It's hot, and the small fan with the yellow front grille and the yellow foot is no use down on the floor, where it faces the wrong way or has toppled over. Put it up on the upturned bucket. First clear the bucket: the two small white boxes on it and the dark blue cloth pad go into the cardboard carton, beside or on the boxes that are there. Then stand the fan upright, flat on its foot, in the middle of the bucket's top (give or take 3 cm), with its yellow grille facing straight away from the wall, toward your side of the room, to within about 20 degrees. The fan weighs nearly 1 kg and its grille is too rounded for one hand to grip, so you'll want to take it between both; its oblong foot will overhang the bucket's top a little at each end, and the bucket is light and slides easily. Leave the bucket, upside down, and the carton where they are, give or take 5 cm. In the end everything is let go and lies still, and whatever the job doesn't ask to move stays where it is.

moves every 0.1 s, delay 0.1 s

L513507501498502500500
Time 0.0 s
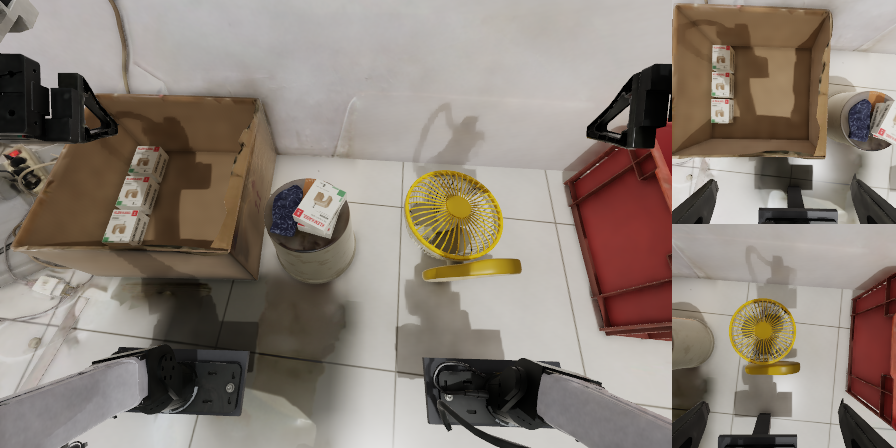C566 R577562306503588548600499496092 L423565311501590544600500498092

L526514503496504500500
L534519504495504500500
L535519505496503500500
L534520504495502501500
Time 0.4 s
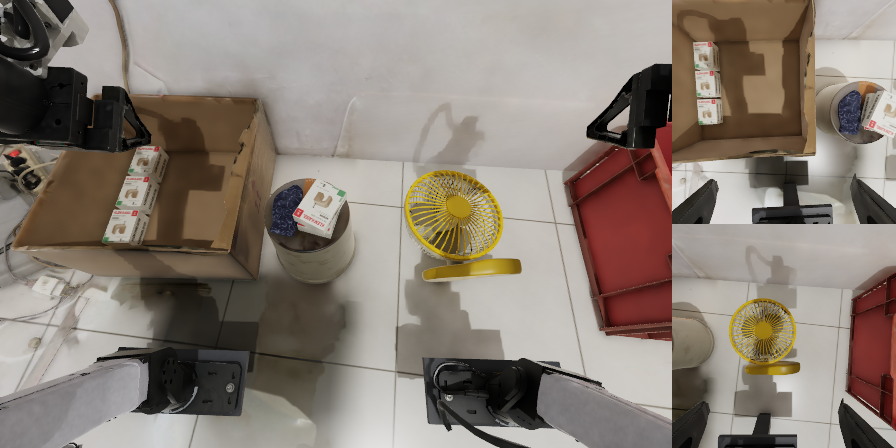C566 R577562306503588548600499496092 L432569311504592540600499491092

L524515504497500501500
L524516504497499501500
L528517505496500501500
L534520505495502501500
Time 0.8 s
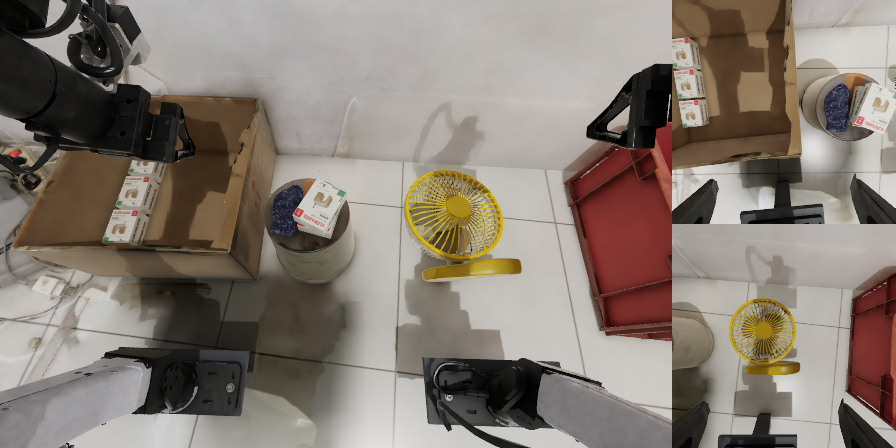C566 R577562306503588548600499496092 L443575312506593535599500486092

L525516505496500501500
L525516504497500501500
L529516505497501500500
L535520505495503500500
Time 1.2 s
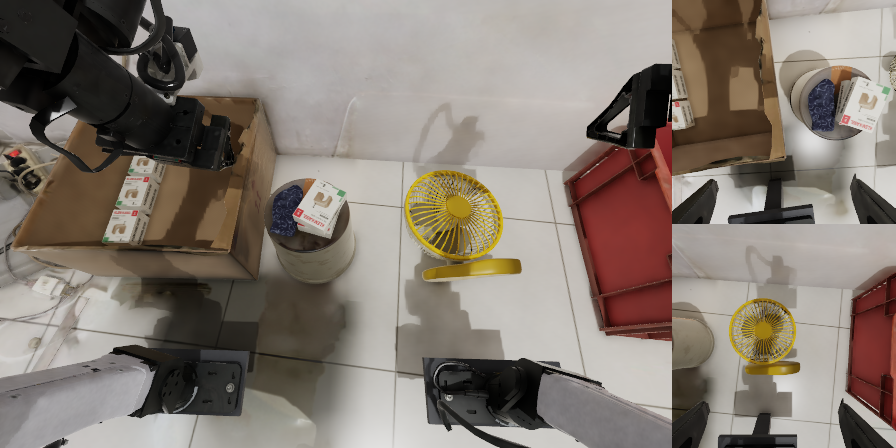C566 R577562306503588548600499496092 L453581313507595530598499481092

L526516504496501501500
L527516504496501501500
L530516505497502500500
L536520506496503500500
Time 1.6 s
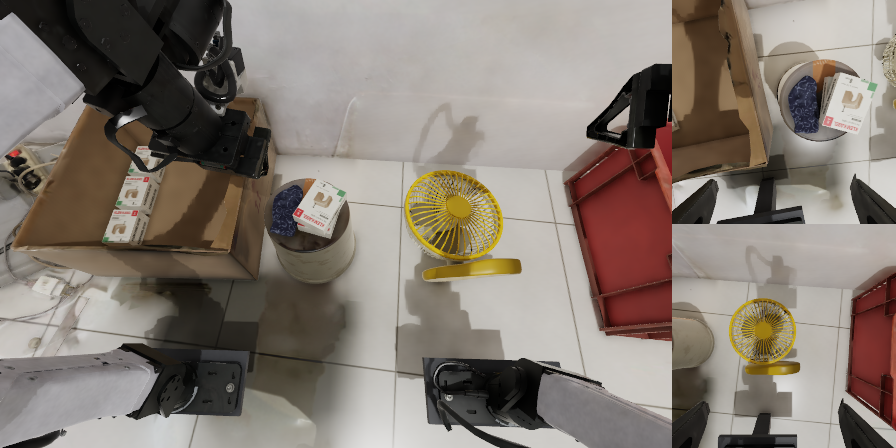C566 R577562306503588548600499496092 L463588314507597523597499476092

L528515505497502500500
L529514505498501500500
L532514507498502499500
L538518508498503499500
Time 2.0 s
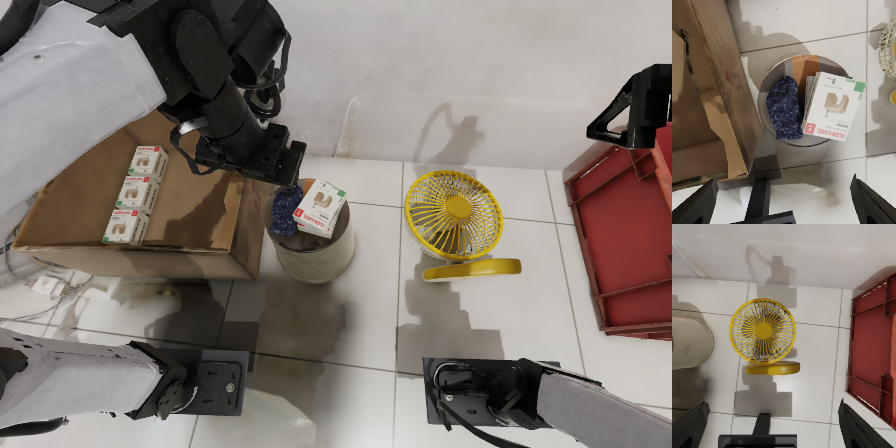C566 R577562306503588548600499496092 L473595314507598517596499471092

L530512508
L528512507498502498500
L525511508498503498500
L526515508497503499500
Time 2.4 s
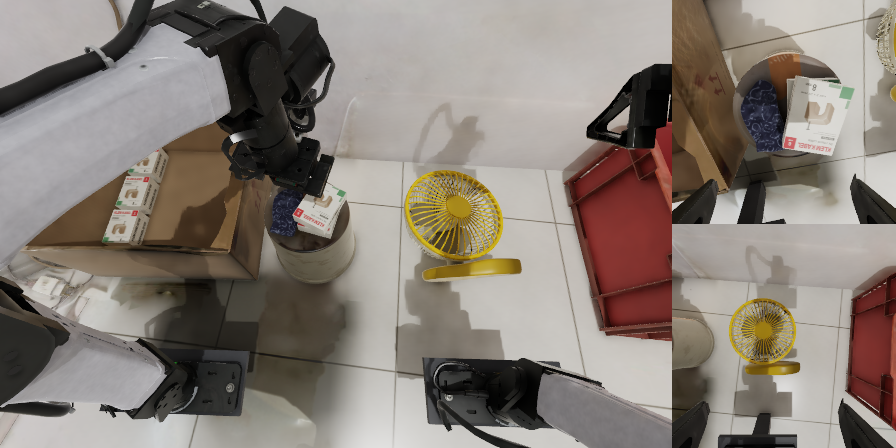C566 R577562306503588548600499496092 L481603315505599512595499468092

L524513506497503499500
L521506506499503498500
L517504507499503498500
L514503506498502499500
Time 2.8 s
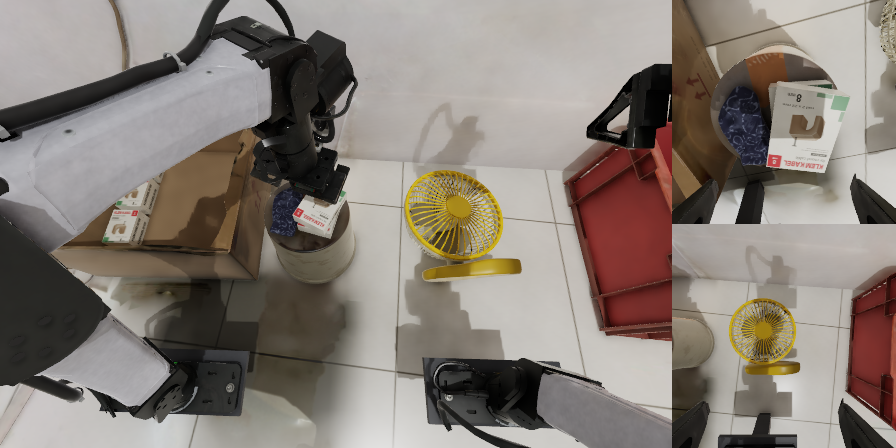C566 R577562306503588548600499496092 L485610315503600506594499465092

L512504505497503500500
L510504504497503501500
L510503503497503501500
L510502504498504501500
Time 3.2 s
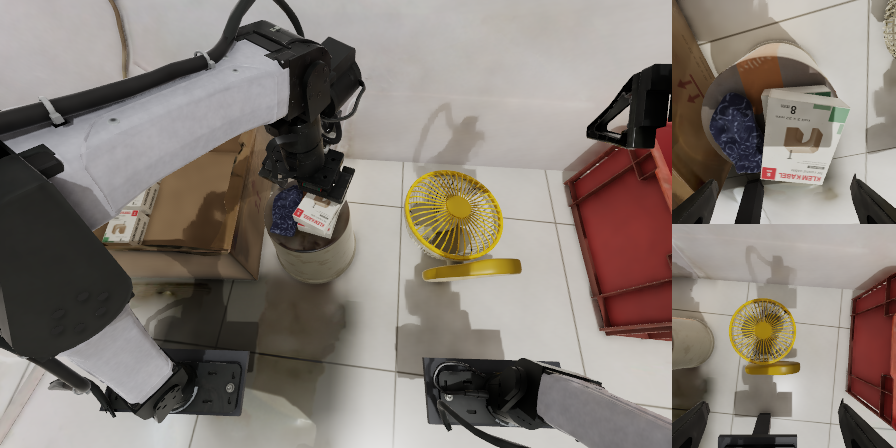C566 R577562306503588548600499496092 L487613316501600502593500464092

L510502503498504501500
L509500504499504500500
L508498504500503499500
L507496504
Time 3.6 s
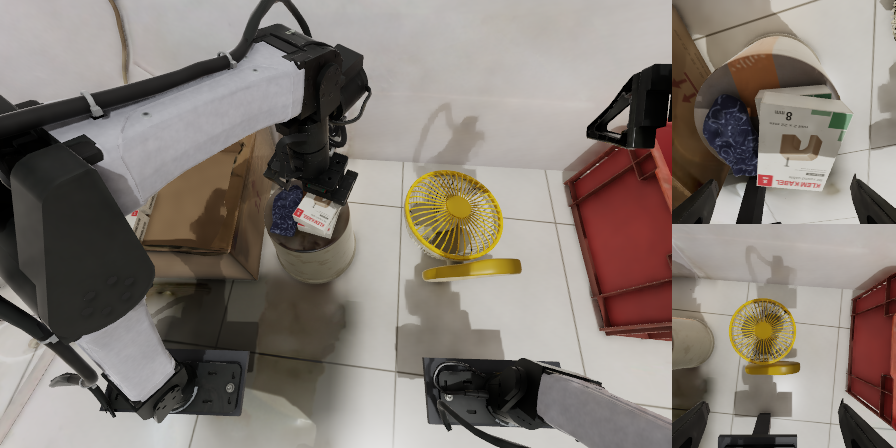C566 R577562306503588548600499496092 L488615316498600498593501462092

L506495503
L506495503
L506495503
L506496502
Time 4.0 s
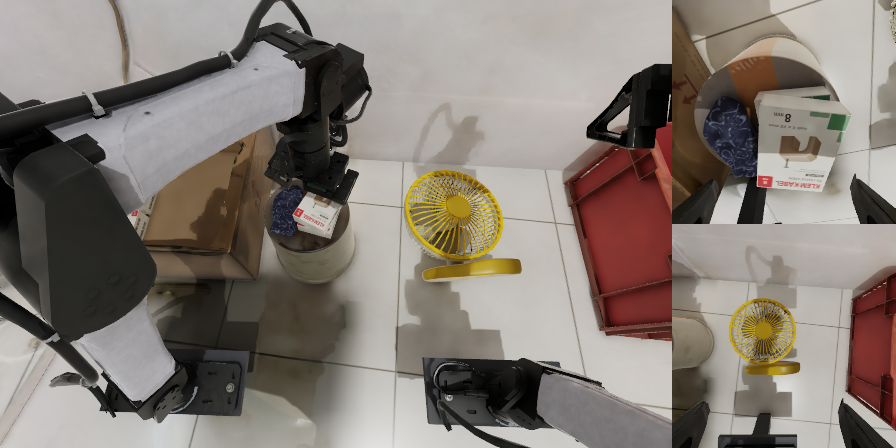C566 R577562306503588548600499496092 L488614317498600498592501461092

L504498501
L502500500
hold
hold
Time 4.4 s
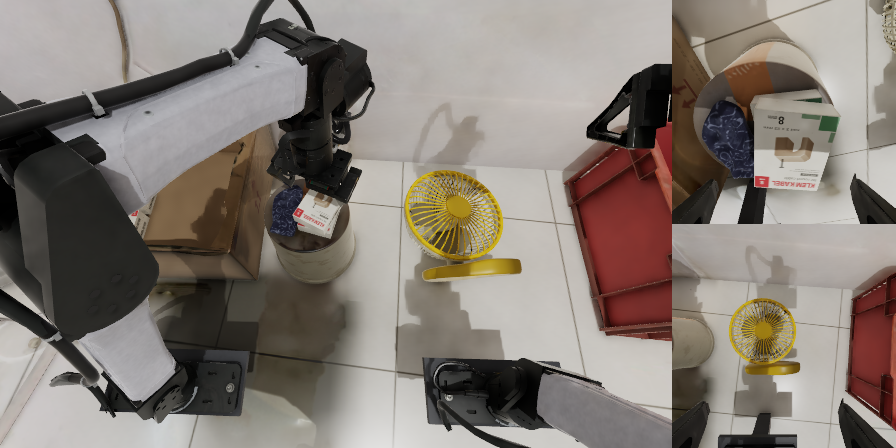C566 R577562306503588548600499496092 L489614317499600499592500460092

hold
L501509498
L503517495500501500500
L501526493
L497531491498500502500
L495529493498499502493
L494527494497499502493
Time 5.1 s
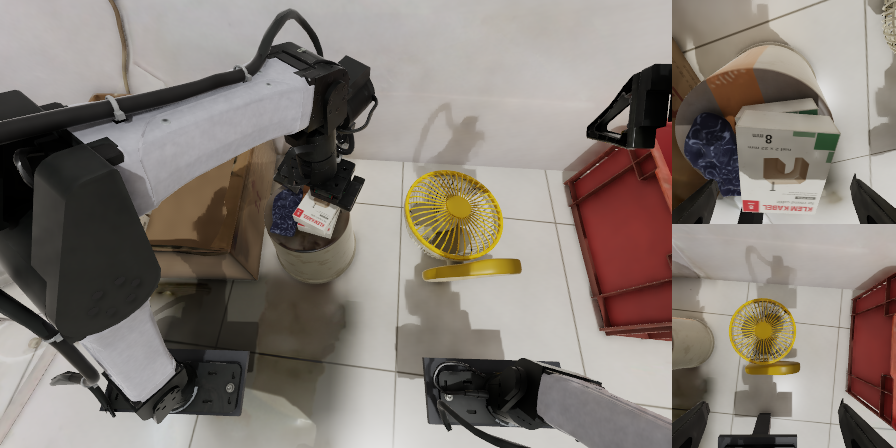C566 R577562306503588548600499496092 L491620317501600500591500459090

L495522494497499502500
L495520495498499502493
L495518495498499502493
L494517494
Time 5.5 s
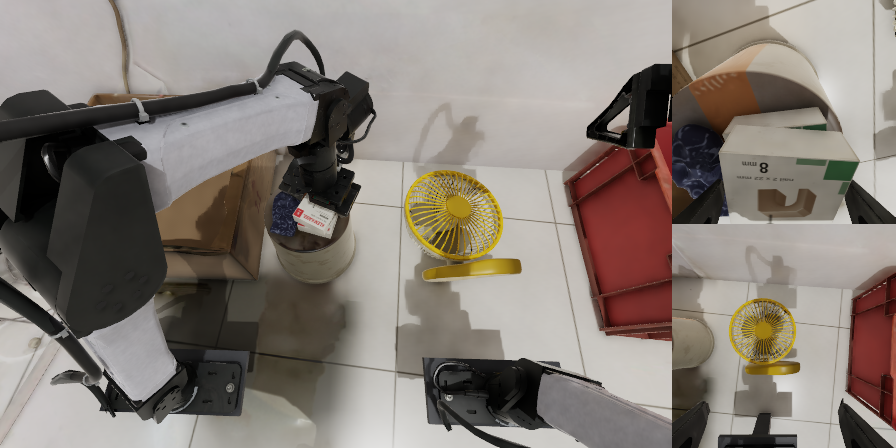C566 R577562306503588548600499496092 L491625317500600500591500459080

L494517494
L495516495
L496513497
L497510498
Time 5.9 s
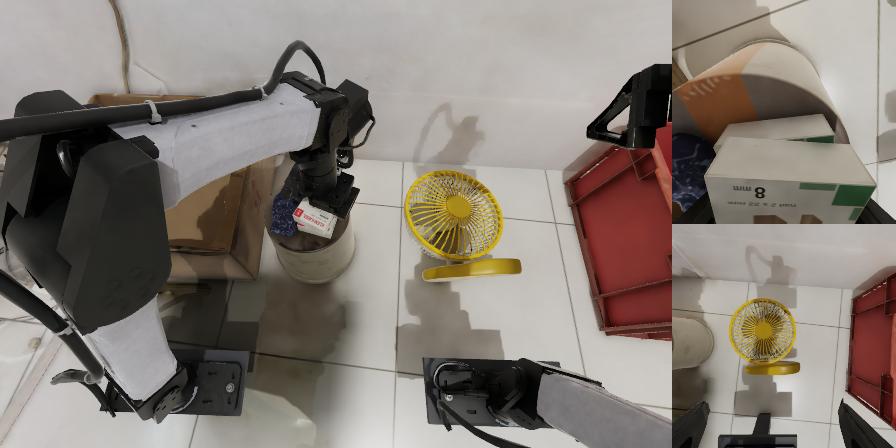C566 R577562306503588548600499496092 L491628317500600499591500459079

L497508498499499501473
L497505498500499501473
L498504498500499500484
L497504498500499500485
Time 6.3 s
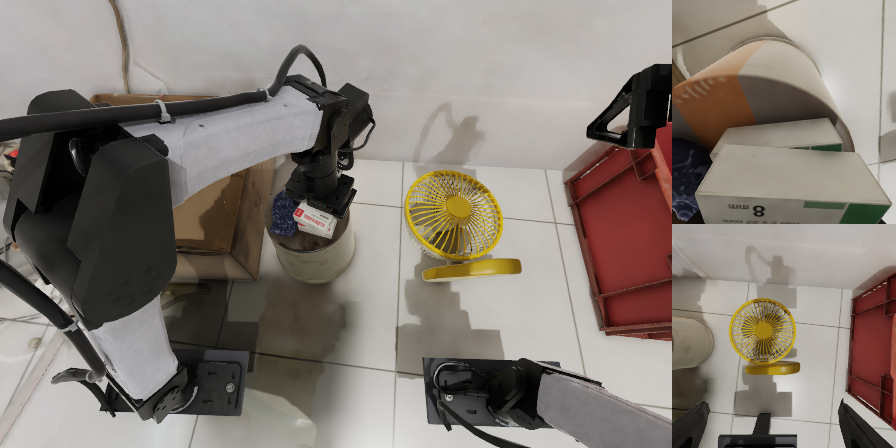C566 R577562306503588548600499496092 L491629317499600498591500459067

L497504498500499501485
L497504498
L497504498
L497504498
L497504498
L497504498
L497504498
L497504498
L497504498
L497504498
L497504498
L497504498
L497504498
L497504498
L497494498
L497484498
L494463499502497501490
L493443502505494500490
L482432511510492497490
L468429515513490496490
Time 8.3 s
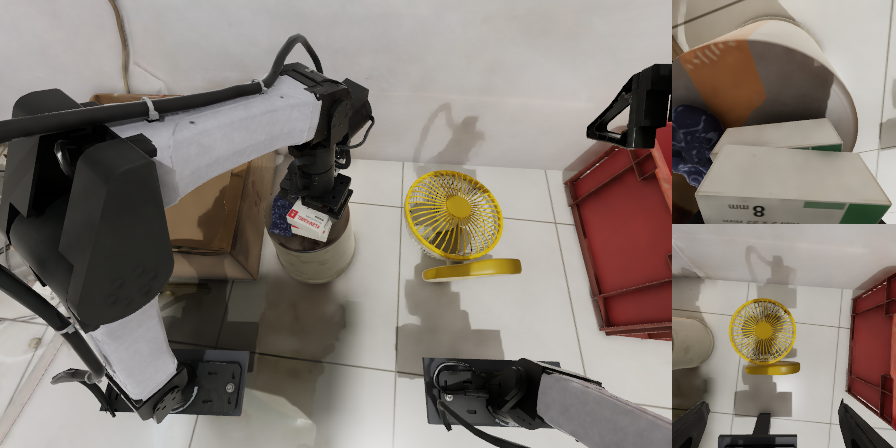C566 R577563306503588548600499496092 L488623313496600494592501460067

L456446515512491497490
L451465515511492499490
L450479509508494501490
L462488503505497502490
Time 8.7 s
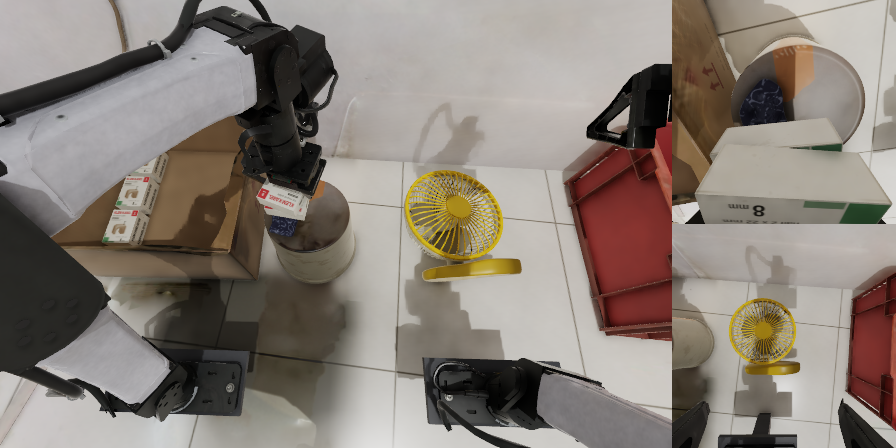C566 R577563306503588548600499496092 L477609317499600502595501470067

L463490504505498502490
L459490504506498501490
L451489504506497501490
L461488504506499501490
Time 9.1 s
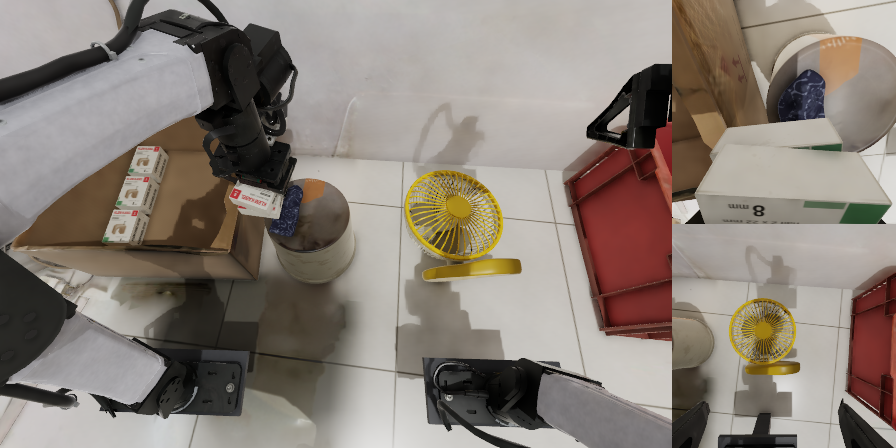C566 R577563306503588548600499496092 L465609317499600504597502474067

L463489503505500502490
L460491503503500501490
L452491503503498501490
L463490502503499501490
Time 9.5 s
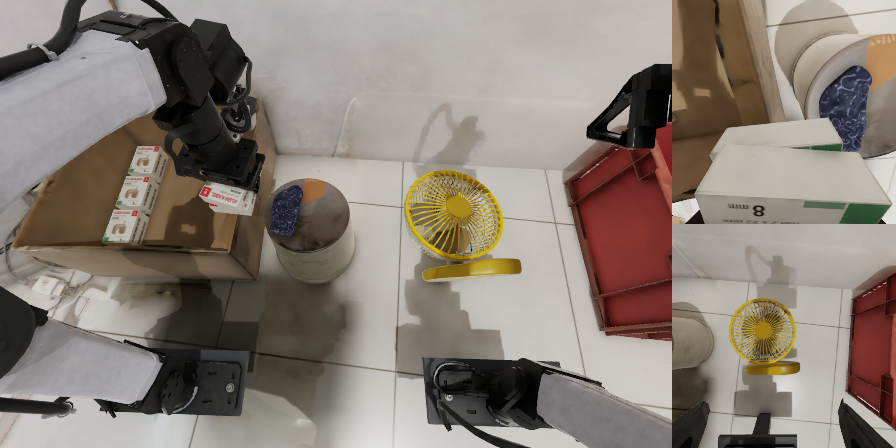C566 R577563306503588548600499496092 L453609319498600506597503477067

L465490501503501501490
L462491501502501500490
L454491501
L466491500
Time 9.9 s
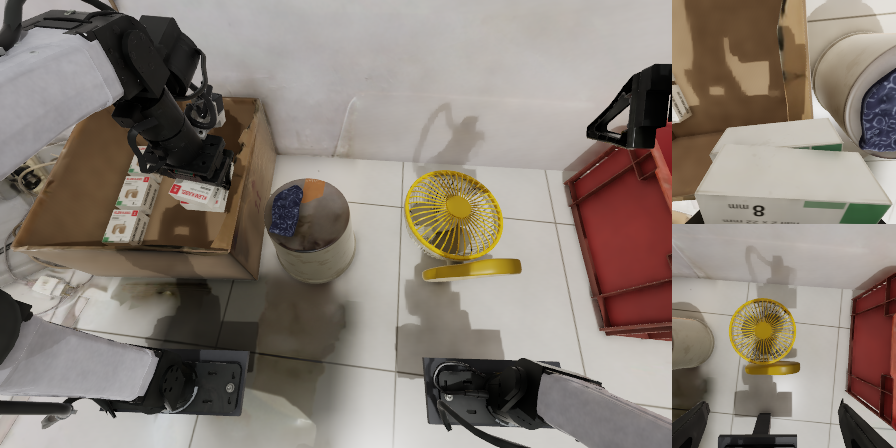C566 R577563306503588548600499496092 L441609320497600505598504480067

L468493499501501500490
L465494499
L456496500501499499490
L468496500
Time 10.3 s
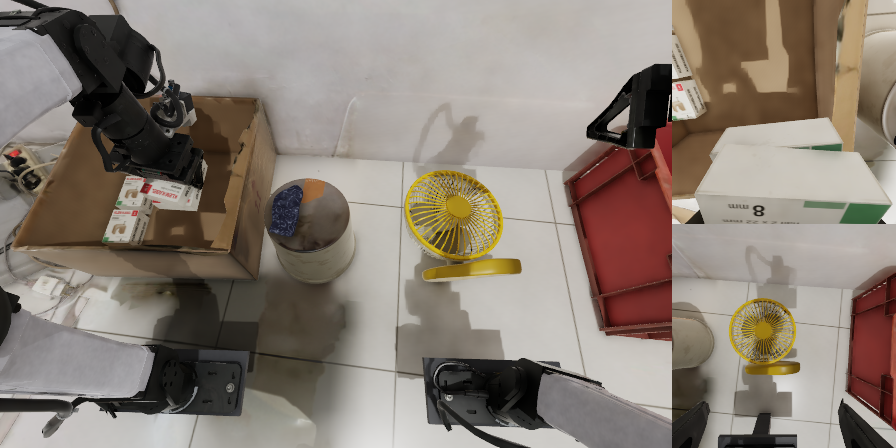C566 R577563306503588548600499496092 L429609320497600505598504482067

L474507501500501499490
L477519503499500499490
L471529501498498498490
L479538496496498498490
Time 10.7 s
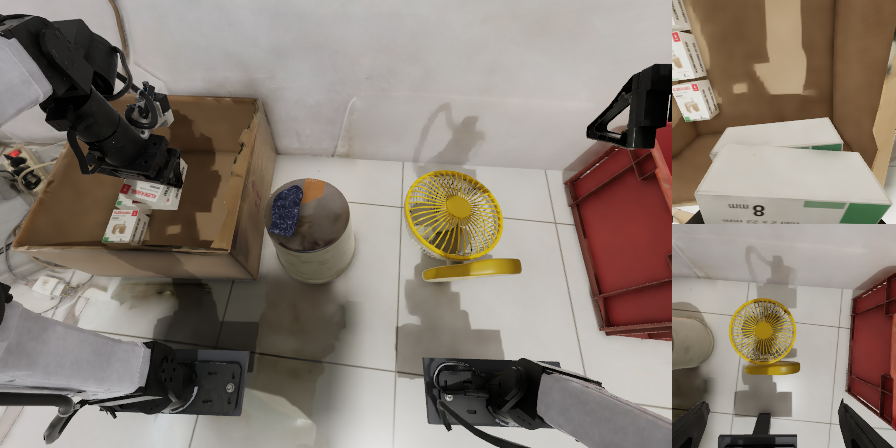C566 R577563306503588548600499496092 L419612322497600506599504484067

L488540495496499498490
L496542495496499498490
L498529495497499498490
L497529494497498499490
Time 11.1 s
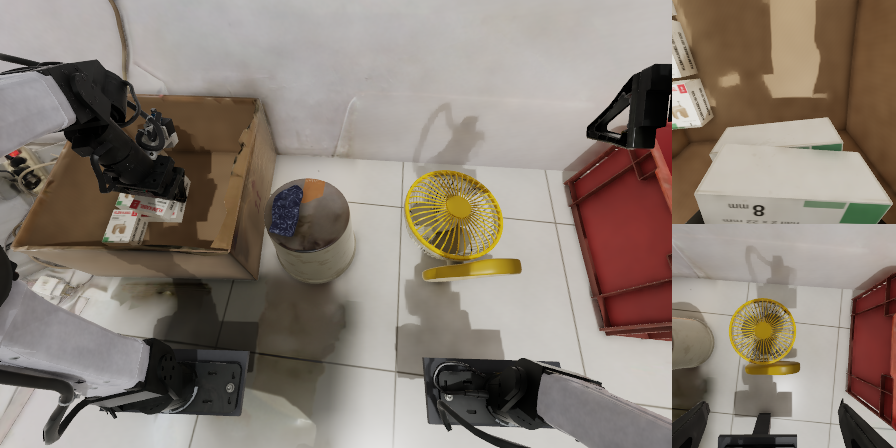C566 R577563306503588548600499496092 L416626322498600503599502485067

L497532497499497499490
L497541496497496499490
L498531492496496498490
L498530493497496498490
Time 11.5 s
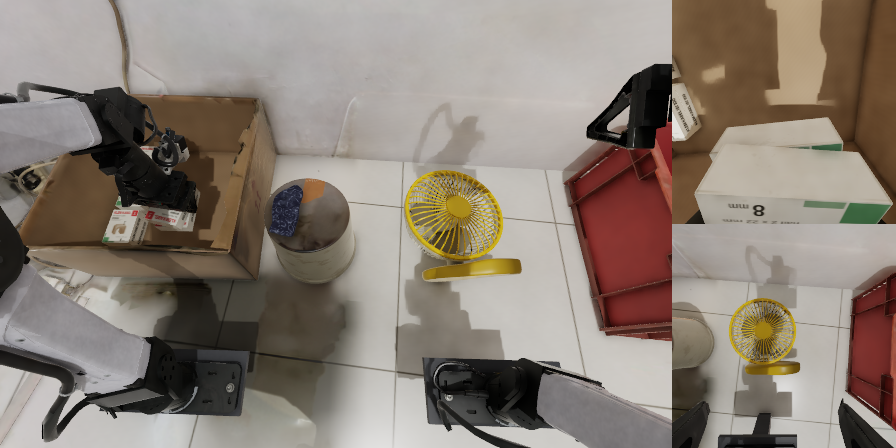C566 R577563306503588548600499496092 L416637322499600502599502485067

L497532497499495499490
L497541496497494499490
L498531492496495498490
L497530493496495498490
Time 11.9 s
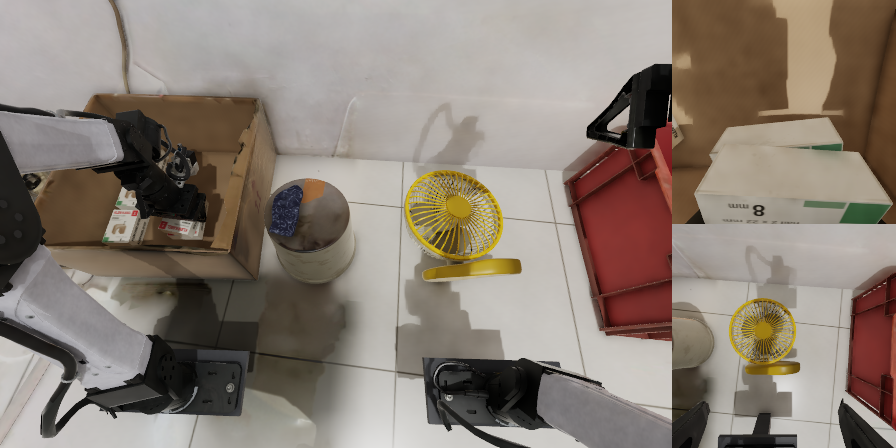C566 R577563306503588548600499496092 L416649321499600501599501487067

L497532497498495499490
L497538496498494499490
L498536491496495498490
L497529492497495499490
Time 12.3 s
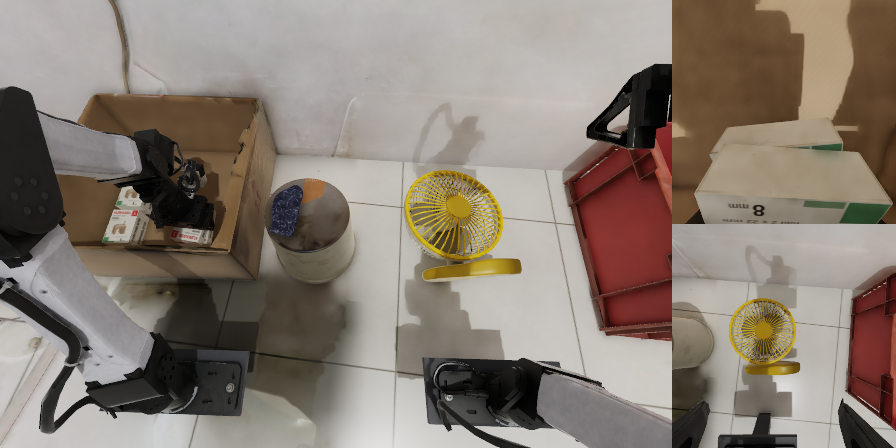C566 R577563306503588548600499496092 L416661321499600500599501489067

L497517495498496499490
L497514496499496499490
L497514497499497499490
L497516496499497499490
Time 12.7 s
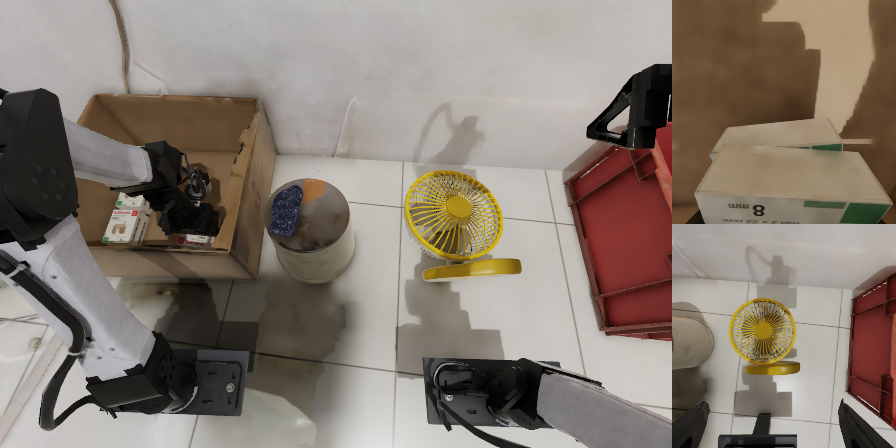C566 R577563306503588548600499496092 L416667321500600499599500490067

L497512495498497499490
L497509496499497499490
L497508497499497499490
L497509497499497499490
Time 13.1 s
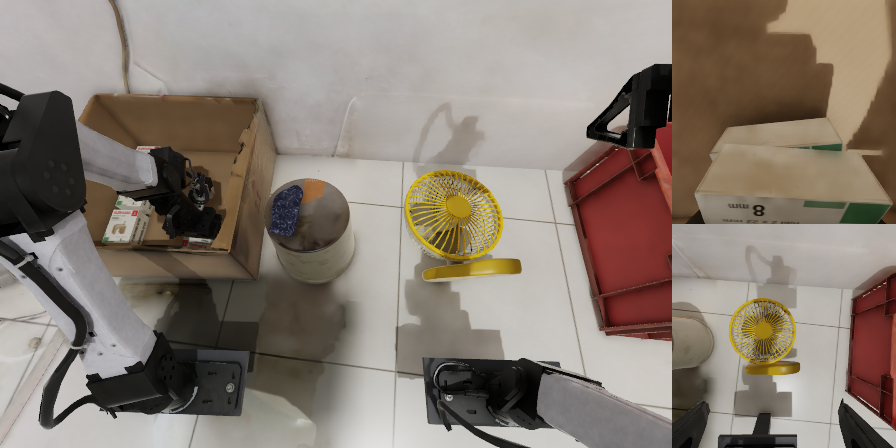C566 R577563306503588548600499496092 L416671321500600498599500490067

L497509496499497499490
L497509497500497499490
L497507497500497499490
L497505495499497499519
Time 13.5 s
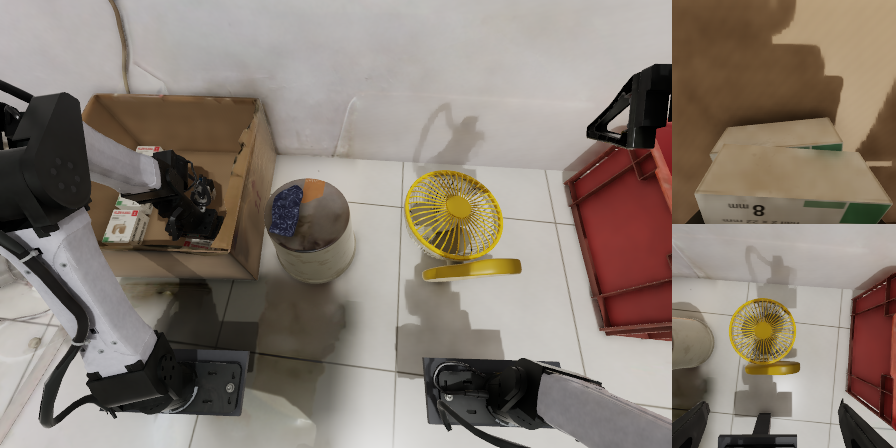C566 R577563306503588548600499496092 L416674321500600499599500490067

L497503495498497499519
L497502496499497499513
L497502497499497499500
L497502496499497499500
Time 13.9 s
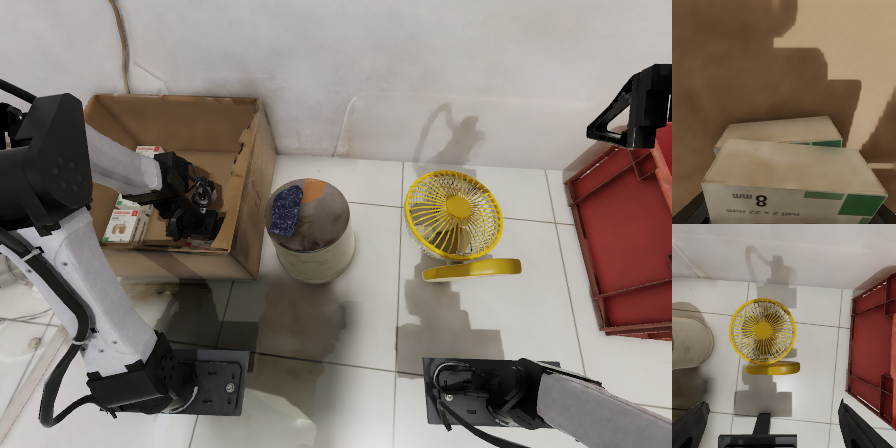C566 R577563306503588548600499496092 L416674321500600499600500490085

L497502497499497499500
L499501498
hold
hold
